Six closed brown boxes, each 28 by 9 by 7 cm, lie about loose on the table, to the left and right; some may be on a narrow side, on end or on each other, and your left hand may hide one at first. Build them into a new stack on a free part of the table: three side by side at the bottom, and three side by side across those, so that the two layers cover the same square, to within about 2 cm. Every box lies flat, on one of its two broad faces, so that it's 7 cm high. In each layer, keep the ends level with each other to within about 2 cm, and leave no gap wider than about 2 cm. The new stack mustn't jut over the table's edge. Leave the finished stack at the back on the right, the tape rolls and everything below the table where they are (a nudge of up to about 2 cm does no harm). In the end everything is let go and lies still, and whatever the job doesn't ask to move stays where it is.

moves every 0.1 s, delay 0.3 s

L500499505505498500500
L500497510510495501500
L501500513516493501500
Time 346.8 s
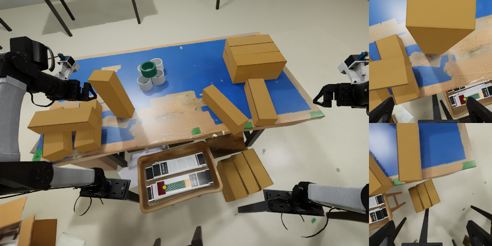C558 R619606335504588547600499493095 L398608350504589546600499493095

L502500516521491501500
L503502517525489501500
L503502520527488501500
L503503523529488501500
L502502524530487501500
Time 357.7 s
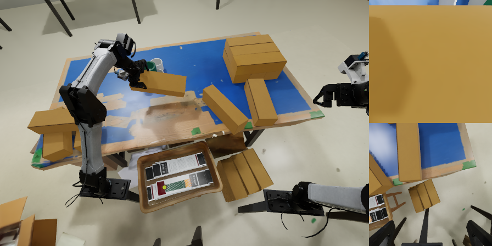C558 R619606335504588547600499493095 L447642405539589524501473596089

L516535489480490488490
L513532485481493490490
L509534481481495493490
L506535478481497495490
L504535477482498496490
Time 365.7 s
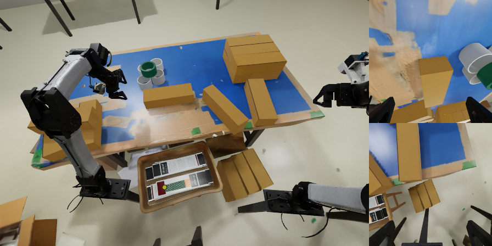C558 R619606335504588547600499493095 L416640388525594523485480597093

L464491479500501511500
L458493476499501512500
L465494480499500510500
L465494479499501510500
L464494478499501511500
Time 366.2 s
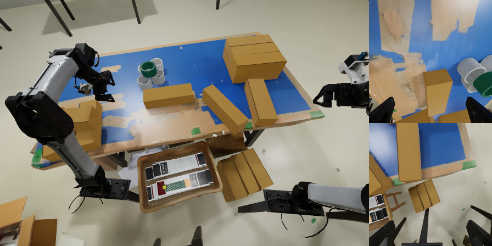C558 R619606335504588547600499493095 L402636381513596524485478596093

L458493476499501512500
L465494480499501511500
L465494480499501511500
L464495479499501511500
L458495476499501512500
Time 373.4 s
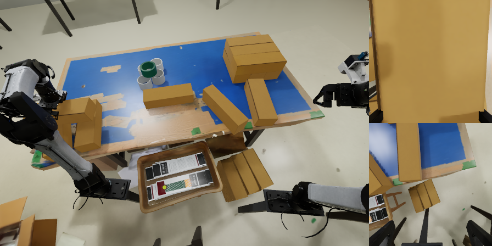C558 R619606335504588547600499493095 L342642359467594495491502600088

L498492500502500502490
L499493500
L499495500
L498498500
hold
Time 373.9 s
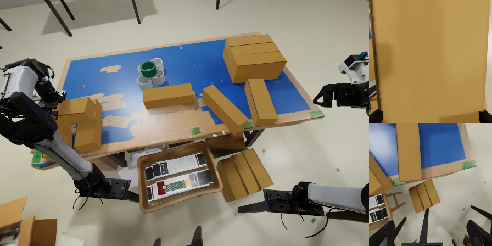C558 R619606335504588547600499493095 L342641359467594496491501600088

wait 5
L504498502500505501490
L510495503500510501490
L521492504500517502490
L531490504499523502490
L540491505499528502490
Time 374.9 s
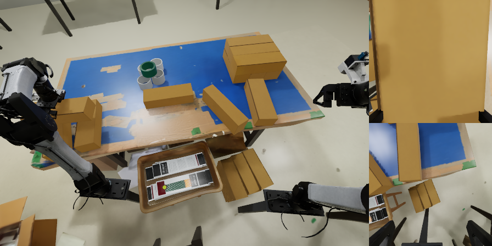C558 R619606335504588547600499493095 L342639359465594499494499600088

L542493506498530502490
L542495506498530502490
L542497507498530501490
L542498508499530501490
L542498508499530501490
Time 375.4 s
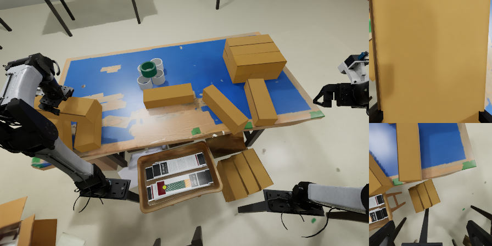C558 R619606335504588547600499493095 L357633360463592510527500596088

L543498508499530501490
L544498509500530500490
L544500509500530500490
L545501509500530500490
L545501510499531500490
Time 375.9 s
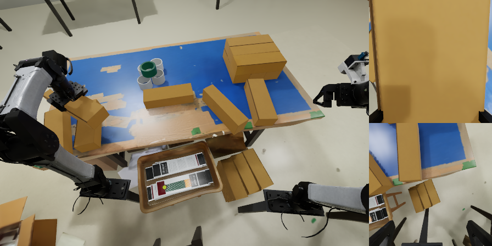C558 R619606335504588547600499493095 L372630362464591522559503581088

L546501511500531500490
L546501511500531500490
L546502510500531500490
L547501510500531499490
L547501510500531499490
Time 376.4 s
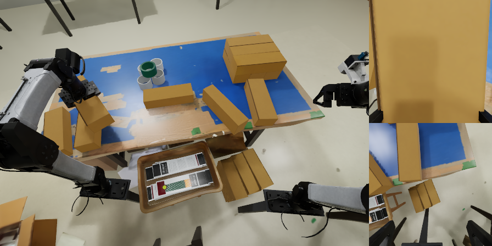C558 R619606335504588547600499493095 L386628364470590531581507558088

L548502510500531499490
L548501510501531499490
L549500511502532499490
L549500511502532499490
L550499511502532499490
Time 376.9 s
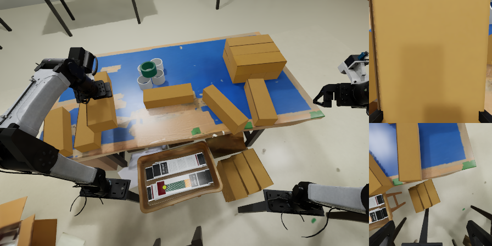C558 R619606335504588547600499493095 L402627366481590538596510525088

L551499512502532498490
L552500513502532498490
L553500515503532498490
L554503516502532498490
L555505516501532498490
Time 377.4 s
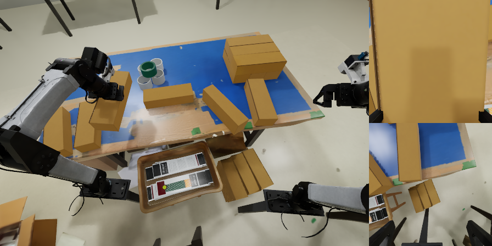C558 R619606335504588547600499493095 L419626367494590542598514486088

L555506516501532498490
L555506515502533497490
L556507514502533497490
L556507513502533497490
L558508513502533497490
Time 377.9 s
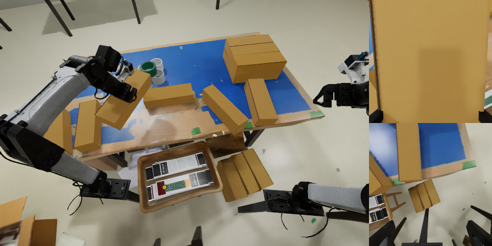C558 R619606335504588547600499493095 L433627369505591541588516455088

L559510512501534496490
L559513511501534496490
L559516511501534496490
L559520510502534496490
L560522510502534495490
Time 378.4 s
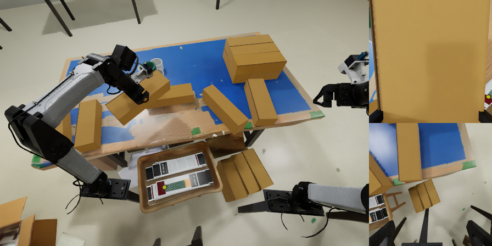C558 R619606335504588547600499493095 L449631372516592536563519425088

L548516509502526494490
L546519509502524494490
L546522510502523493490
L546524510502522493490
L545532508501520493490
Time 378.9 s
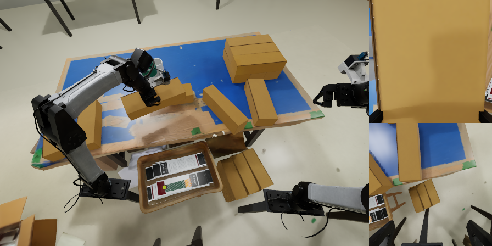C558 R619606335504588547600499493095 L461638374523592530539520410088

L540534505500516493490
L535533504500514493490
L530534501499512493490
L526530499498510493490
L522528497497508494490
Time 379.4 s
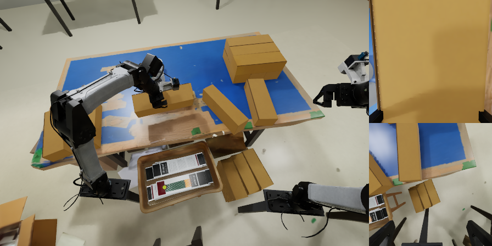C558 R619606335504588547600499493095 L470647378528592529522523405088

L520524495496507494490
L518523494496506494490
L517524493495506494490
L517525492495505494490
L517524492495505494490
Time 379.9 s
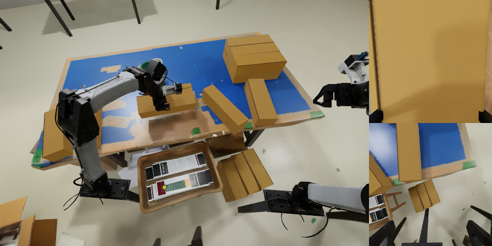C558 R619606335504588547600499493095 L471653378528592528519523405088

L517524492495505495490
L517522492495505494490
L517519493495505494490
L516517493495505494490
L516515493495505494490
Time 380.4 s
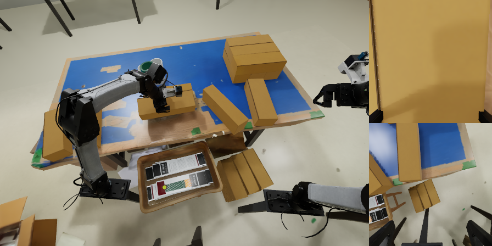C558 R619606335504588547600499493095 L471656378528592527519522404088

L516515494495505494490
L516515494495505494490
L515513493495504495490
L511508493496503496490
L508502495498502497490
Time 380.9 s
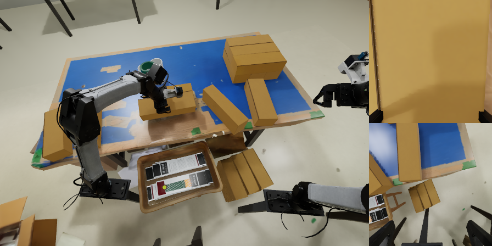C558 R619606335504588547600499493095 L473658378529592525518521404088

L504498498500501497490
L501498500
L499498500
L499496501
L499496501
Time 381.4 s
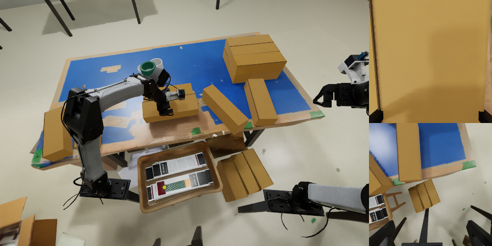C558 R619606335504588547600499493095 L476661376534592521516517403088

L499496501
L499496501
L499496501
L499496501
L499496501
L499496500
L498500508501500501490
L496504517502501501490
L497512519
L497522520502500501490
L497531514
L499533507499500503490
L498529502498500503490
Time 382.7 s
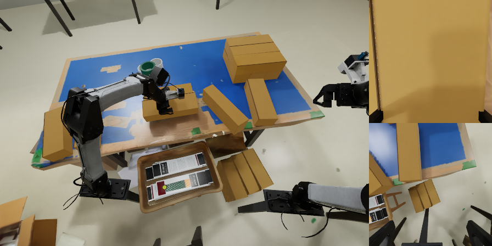C558 R619606335504588547600499493095 L475661379534591524516519403088

L497525501498500503490
L497521501498500503514
L497519501498500503508
L497519501498500503506
L496521497496500504500
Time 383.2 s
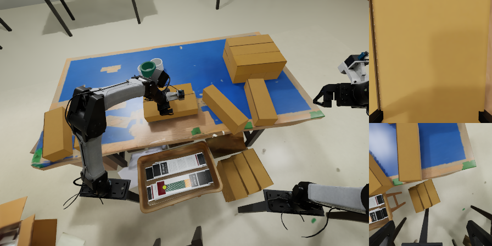C558 R619606335504588547600499493095 L475665381535590525516520403091

L495521496496500504500
L495521496496500504500
L494505497502499505500
L493487498508498506500
L493480497511499505500
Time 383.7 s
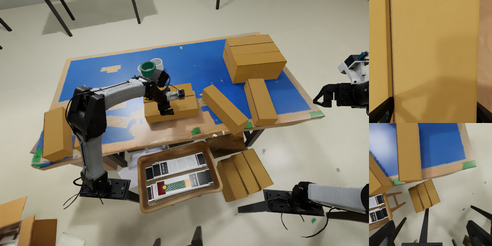C558 R619606335504588547600499493095 L476667381535590525516521403093

L493475496513499505500
L493477501511499503500
L495479506508499501500
L497482509505499500500
L497484508504499500500
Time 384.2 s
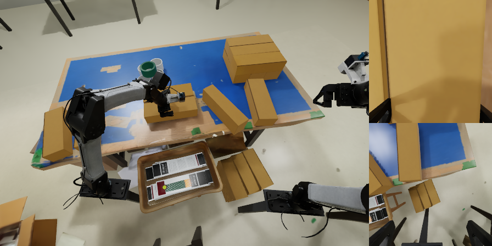C558 R619606335504588547600499493095 L474666380530590532514529405094

L499484507504499500500
L499484507504499500500
L498485507504499500500
L499485507504499499500
L499485507504499499500
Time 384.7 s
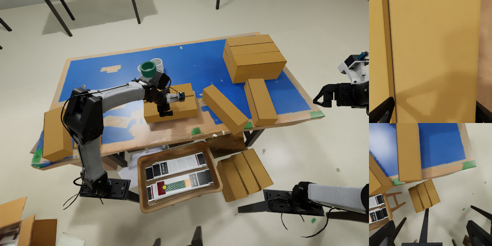C558 R619606335504588547600499493095 L474665381530590532513530405094

L499486506504499499500
L499487506503499499500
L499489504503499499500
L499490503
L499493502
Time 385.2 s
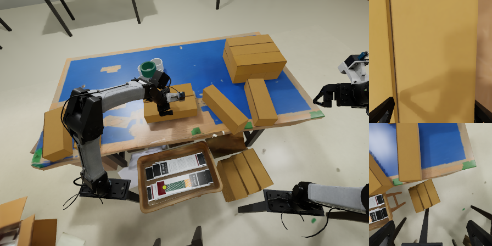C558 R619606335504588547600499493095 L474664381530590533513531406094

L499497501
L499501501
L500503500
L500503500
L500503500
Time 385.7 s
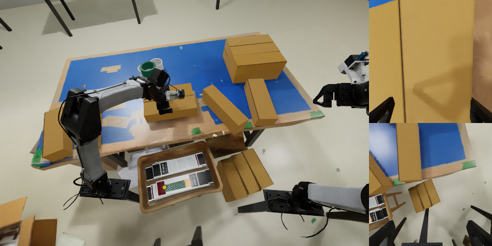C558 R619606335504588547600499493095 L474661382530588536514533407094

L500503500
L500502500
L500503500
L500503499
L500503499
L500503499
L499495492498500501500
L498487486497499502500
L498477481497499502500
L499468475497499502500
L486470478498493500500
L473477481498488499500
L467489484497485499500
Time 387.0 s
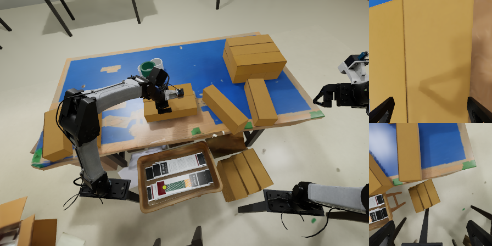C558 R619606335504588547600499493095 L472656381528588537516534407094

L459501484495484500500
L457507485494483501500
L455507483494483501500
L468504486496487500500
L468502486496487500500
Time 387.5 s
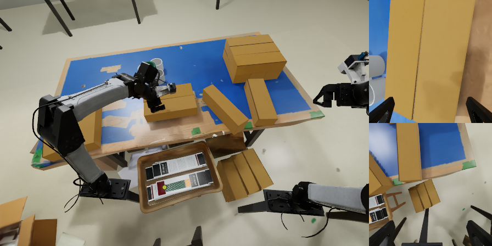C558 R619606335504588547600499493095 L459649377523587544533535412094

L466503485496487500500
L458505484495485500500
L469504486496488500500
L469503486496488500500
L467505485495487500500
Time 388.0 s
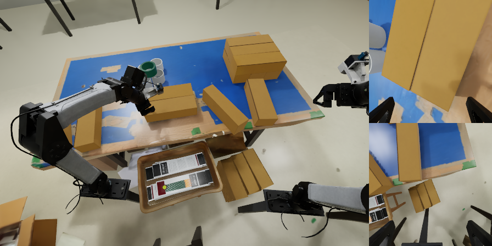C558 R619606335504588547600499493095 L446648374516587546547534419094

L460507482494485500500
L469506485495488500500
L469506483494488500500
L467508482494488500500
L459509480493485500500
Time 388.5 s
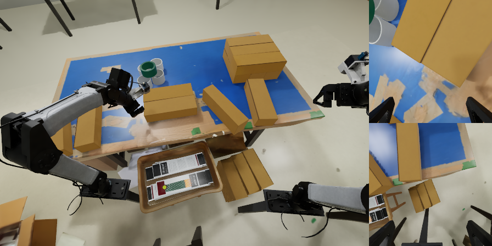C558 R619606335504588547600499493095 L430647372508586550562535430094

L469509481493489500500
L471508482494489500500
L469509481493488499500
L460509479493486499500
L471508482493489499500
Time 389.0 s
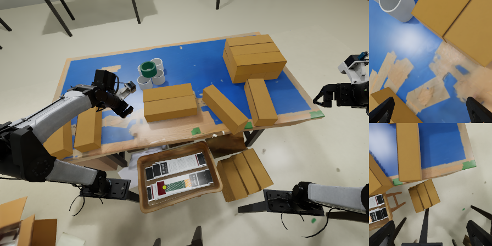C558 R619606335504588547600499493095 L418646370501586551572535440094

L473508482494490499500
L471509482493489499500
L463510480493486498500
L473509482494489498500
L475509482494490498500
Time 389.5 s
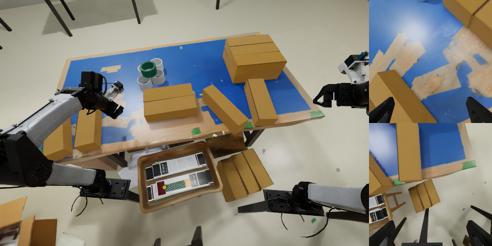C558 R619606335504588547600499493095 L401646367491586550582534455094

L472509482494489498500
L464509481493486497500
L475510483493489497500
L477510483494490497500
L475509484494489497500
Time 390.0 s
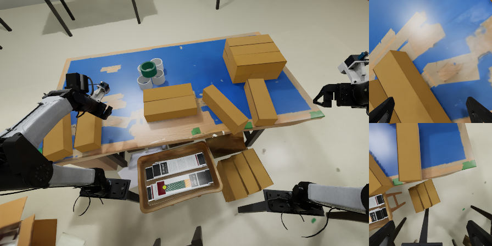C558 R619606335504588547600499493095 L387646364483586548589534470094

L466509483494486497500
L476509486494489496500
L477509488495489496500
L474508490495488496500
L466507489495486496500
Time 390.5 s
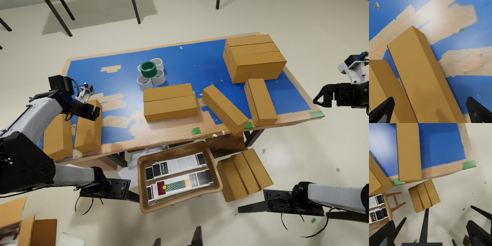C558 R619606335504588547600499493095 L373646359475586544593534486094

L475505492496489496500
L476505492496489496500
L473506492496488496500
L465506491496485496500
L475507492496489496500
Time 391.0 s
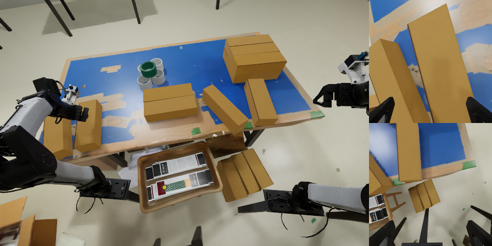C558 R619606335504588547600499493095 L360647356470587539595533501094

L476508492497489496500
L473507492497488496500
L464507492497484496500
L473507494497488496500
L478508495497489496500
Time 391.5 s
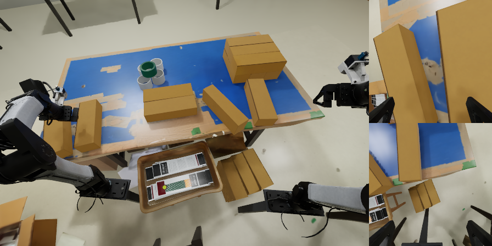C558 R619606335504588547600499493095 L347647353465588533593531517094

L481509495497491496500
L479508495497490496500
L481509494497491496500
L486509496497492496500
L493508497497495496500
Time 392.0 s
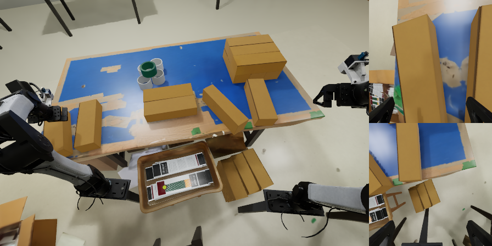C558 R619606335504588547600499493095 L333648351460588527589531533094

L495510498497496496500
L497511497497497496500
L496512498497497496500
L495511498497497496500
L495511499498497497500
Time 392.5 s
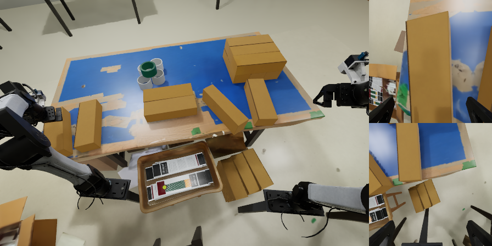C558 R619606335504588547600499493095 L328649350459588524587530538094

L494510500498497497500
L497509500498497497500
L500509500497498496500
L502508500497499497500
L502507501498499497500
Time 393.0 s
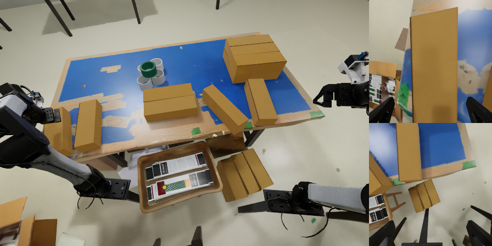C558 R619606335504588547600499493095 L325650349458588522586530540094

L503508500497499497500
L503508500497499496500
L504507500498500497500
L505505499498500497500
L505503498
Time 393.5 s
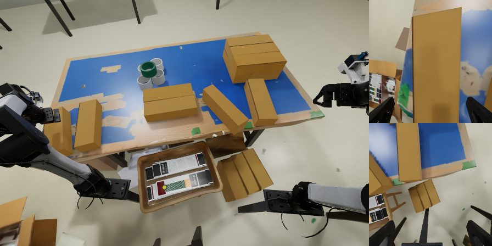C558 R619606335504588547600499493095 L325651349459588522586530541094

L504502498
L502501500
hold
hold
hold
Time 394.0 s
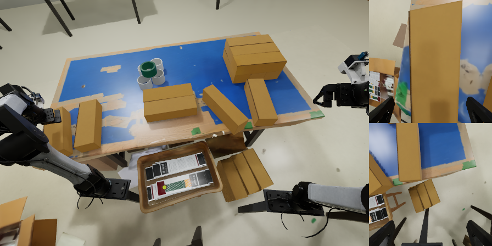C558 R619606335504588547600499493095 L326652348461590520586529541094

hold
L501510503500501502500
L501520505500502503500
L502534503
L502544499498502500500
L494535495
L487522494499501500500
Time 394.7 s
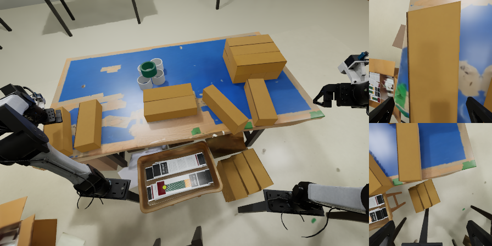C558 R619606335504588547600499493095 L327658349461590520587529540094

L483506497503501500500
L482498498504501498500
L487500501508503491500
L492502503510504485500
L493508500511503482500
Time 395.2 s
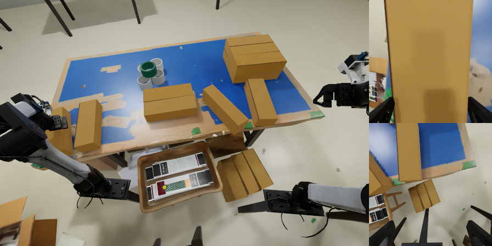C558 R619606335504588547600499493095 L323665347464591519587526541094

L493511499510502482500
L493512498507501487500
L492513496505500492500
L493509496502500497482
L494505496501500499482
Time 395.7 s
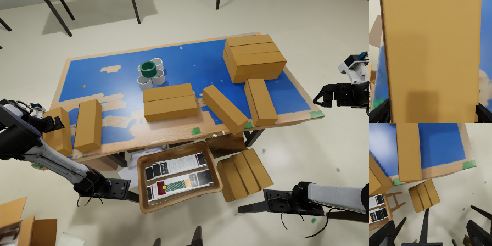C558 R619606335504588547600499493095 L320667348483594531591503542094

L493502496500500501488
L493502495499500502488
L493502495499500502488
L495485494
L497469492500500503490
